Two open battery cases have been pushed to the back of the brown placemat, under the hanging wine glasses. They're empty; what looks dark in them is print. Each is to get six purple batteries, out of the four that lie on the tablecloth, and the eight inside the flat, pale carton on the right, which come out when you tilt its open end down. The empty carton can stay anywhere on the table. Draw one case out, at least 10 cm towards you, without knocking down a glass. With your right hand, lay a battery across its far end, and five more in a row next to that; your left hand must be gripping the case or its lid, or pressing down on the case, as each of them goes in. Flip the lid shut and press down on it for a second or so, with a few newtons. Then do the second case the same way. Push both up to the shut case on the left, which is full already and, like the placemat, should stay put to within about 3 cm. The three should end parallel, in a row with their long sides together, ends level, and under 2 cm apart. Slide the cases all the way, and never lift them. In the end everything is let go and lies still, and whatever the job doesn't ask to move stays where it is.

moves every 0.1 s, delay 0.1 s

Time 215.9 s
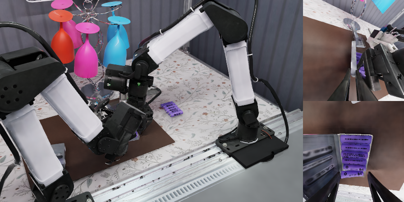C532 R483652442485599498592515536060 L471642437487543589585459532010

R509486501
R514481505501501500500
R518479510501502498500
R521480512501502499500
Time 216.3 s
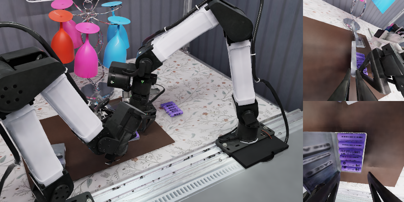C532 R485648443483599498592517535060 L471641437487543589585459532010

R523482511
R518488506
R511492502
R506496501
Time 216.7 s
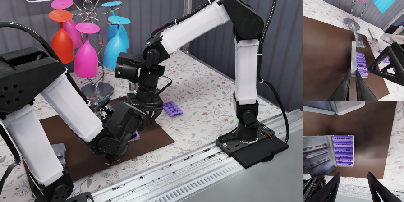C532 R489644445483598498592517534060 L471641437487543589585459532010

R505498500
R504498500
R504497501
R503497501
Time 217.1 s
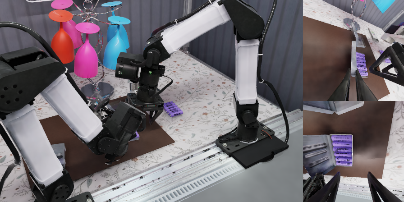C532 R490644445484599498593516534060 L471642437487543589586459532010

R502497501
R501498501
hold
hold
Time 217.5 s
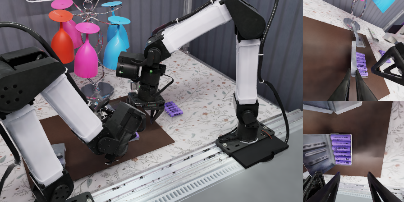C532 R491643445484599498593516535060 L471642437487543589586460532010

hold
R518498518504499498506 L506499505501500499525
R536497536507497496506 L512499509501500499525
R551497553512493494508 L517497513500500500535
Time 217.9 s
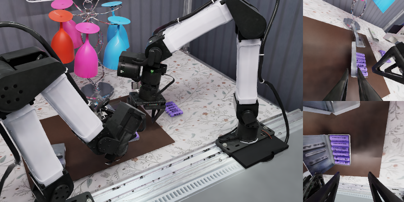C532 R495643450485599500593514534066 L471642438487544589586460532033

R556499559515487492505 L520494516500500500521
R554506554514487492500 L518496513497501503522
R552511549511489492500 L514501510494501507511
R538514539508493495500 L515503509493501508506
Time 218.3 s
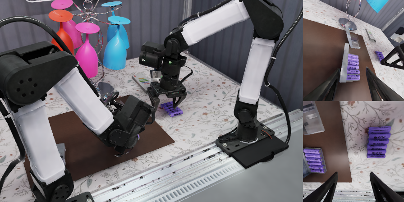C532 R514644468492599511592503540070 L478639443487544589586460532064

R523514532507496499500 L518503510494501507500
R505515519505496502500 L513504505495501505500
R497516511504497503500 L505505501497501504500
R493515506503498503500 L498507499490502504495
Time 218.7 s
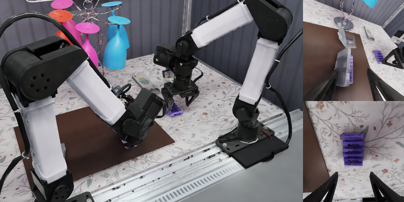C532 R522648474493599515591500542070 L482639446486546588588465533064

R494515504 L496508501483503503495
R496514503501499500500 L494517493470506504492
R498514502 L489525483460507506493
R498510502 L489524479456509505492
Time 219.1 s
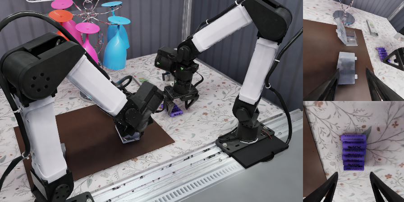C532 R521651474492598515590501543070 L482641447487562577589474536055

R498508502 L490521480457509505492
R498506502 L490517483458509504492
R498506502 L490517483458509505492
R499506502 L492513494463507504492
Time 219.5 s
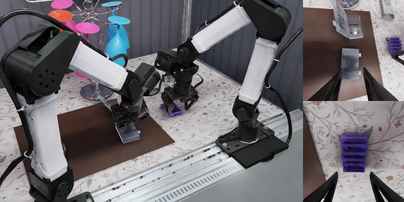C532 R521652474491598516590501543070 L480642448489585552592488538043

R499505502 L495507506470506502492
R499504501 L496506502479504501492
R499503501 L495507493486504501495
L495508484489503502500
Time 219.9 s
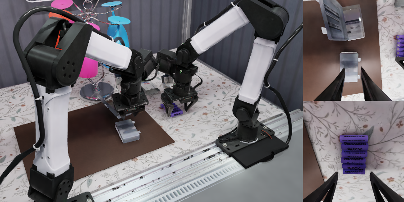C532 R521653475492598516590500543070 L480642453490593535593496537033

L496507487492502502500
L498506491494502502500
L498505493495502501500
L499504495496501501500
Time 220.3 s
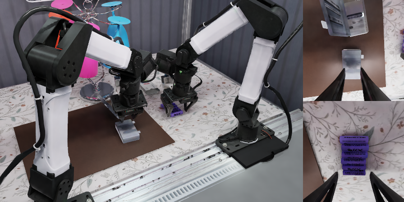C532 R521653475492598516590500543070 L479643450490595531593498536033

L499502497
hold
hold
hold
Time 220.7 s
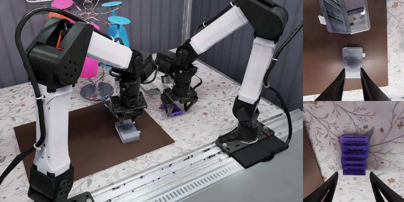C532 R521653475492598516590500543070 L479644449489595528594500535033

hold
L498508503
L496516505501498500500
L497520507502498499500
L499521507503499499500
L498522499501499500500
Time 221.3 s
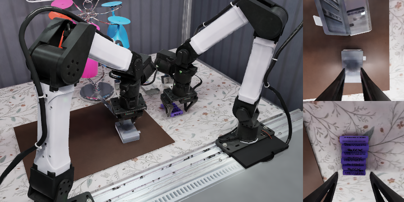C532 R521653475492598516590500543070 L479648451489595529593499536033

L496523492499500500500
L496518491
L496515491
L496515491
